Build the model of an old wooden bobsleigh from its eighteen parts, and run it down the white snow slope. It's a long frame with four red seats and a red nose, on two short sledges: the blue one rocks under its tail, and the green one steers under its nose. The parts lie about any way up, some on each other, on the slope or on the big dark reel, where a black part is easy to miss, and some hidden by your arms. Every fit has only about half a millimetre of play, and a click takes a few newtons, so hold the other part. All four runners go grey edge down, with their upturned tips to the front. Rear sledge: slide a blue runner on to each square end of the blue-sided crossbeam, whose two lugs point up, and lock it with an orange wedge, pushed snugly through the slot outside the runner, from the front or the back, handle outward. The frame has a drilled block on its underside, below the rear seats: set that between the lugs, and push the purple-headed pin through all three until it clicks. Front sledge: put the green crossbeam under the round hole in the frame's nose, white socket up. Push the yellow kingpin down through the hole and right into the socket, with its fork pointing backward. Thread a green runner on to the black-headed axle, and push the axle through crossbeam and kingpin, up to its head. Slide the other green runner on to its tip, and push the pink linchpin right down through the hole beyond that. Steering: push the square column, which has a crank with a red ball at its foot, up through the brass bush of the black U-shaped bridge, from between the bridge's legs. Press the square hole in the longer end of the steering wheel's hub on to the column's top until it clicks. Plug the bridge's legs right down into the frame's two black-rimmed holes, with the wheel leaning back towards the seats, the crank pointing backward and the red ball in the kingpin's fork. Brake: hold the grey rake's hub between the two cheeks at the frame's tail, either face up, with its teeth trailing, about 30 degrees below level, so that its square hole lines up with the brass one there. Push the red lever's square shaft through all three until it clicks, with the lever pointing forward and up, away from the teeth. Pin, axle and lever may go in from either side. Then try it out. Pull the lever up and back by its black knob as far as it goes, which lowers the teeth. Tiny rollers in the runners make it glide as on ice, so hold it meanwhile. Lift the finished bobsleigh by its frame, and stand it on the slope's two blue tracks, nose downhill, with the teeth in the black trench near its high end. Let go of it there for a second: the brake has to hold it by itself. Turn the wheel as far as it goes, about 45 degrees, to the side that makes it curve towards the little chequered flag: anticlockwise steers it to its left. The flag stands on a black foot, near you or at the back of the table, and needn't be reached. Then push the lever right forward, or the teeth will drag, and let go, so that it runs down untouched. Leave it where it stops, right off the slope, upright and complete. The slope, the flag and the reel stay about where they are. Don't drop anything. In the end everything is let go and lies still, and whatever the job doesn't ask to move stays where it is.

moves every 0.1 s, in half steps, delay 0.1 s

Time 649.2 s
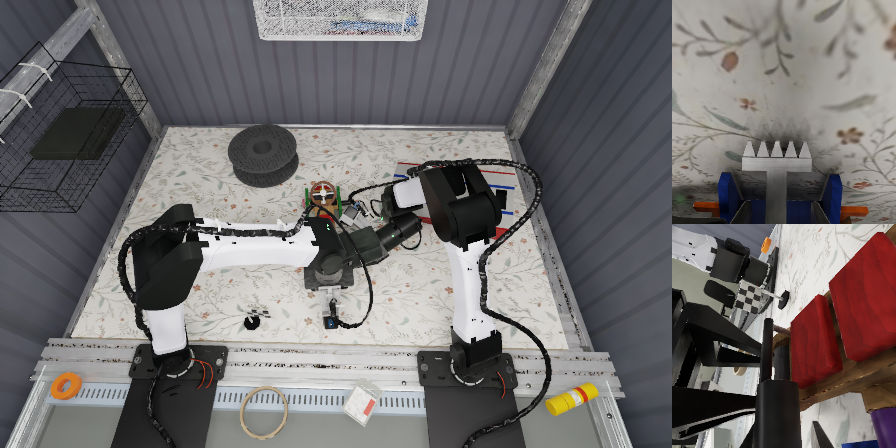C556 R502691349417525451496586551028 L493695343498597525400500492033

R558490535 L507426480
R549484526498498498500 L505420488499492488500
R537476510498496498500 L500418494495482482500
R522460501502494498500 L496420502491472474500
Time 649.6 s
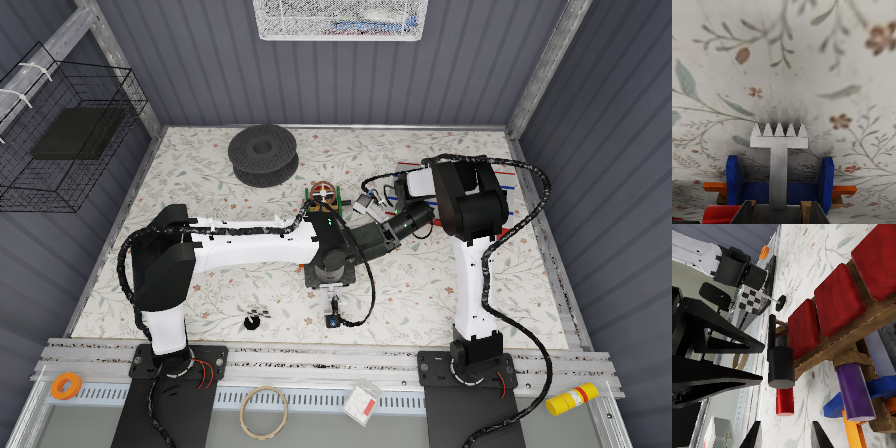C556 R509688355415526454497584554028 L493689341497597524401500490033

R514446499508494500500 L500420506487466469500
R510440502512496499500 L502430506482462465500
R508440502516496501500 L506438504480462461500
R508454502514498501500 L508448500480462459500
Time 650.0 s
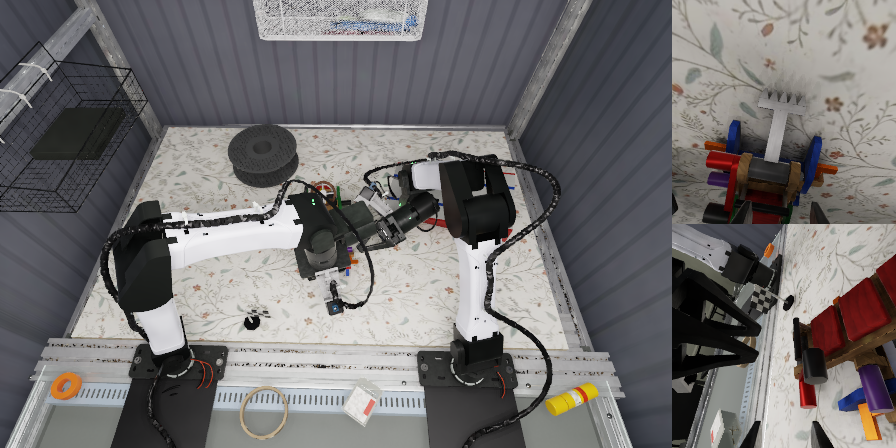C556 R510681355416529454495581559028 L491681343503598519404509472033

R508468502514498499500 L510454502480462459500
R508478502514498499500 L510464502480462459500
R508482504516498499500 L512474503480462459500
R506488506518498501500 L514478505480462457500
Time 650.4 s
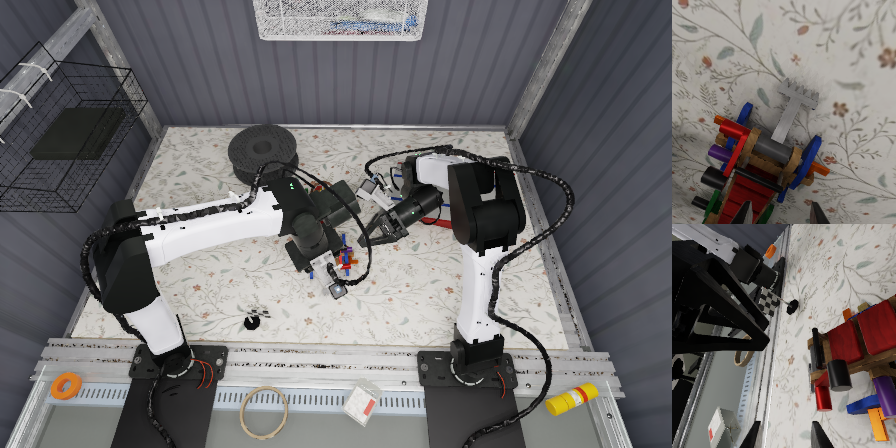C556 R510676355416532455493576565028 L490677345514598512415519452033

R506494508520500501500 L518476507482462455500
R506498510520500501500 L520472509482462453500
R506502508520500501500 L523470511482464451500
R506504510520500501500 L523472511482464451500
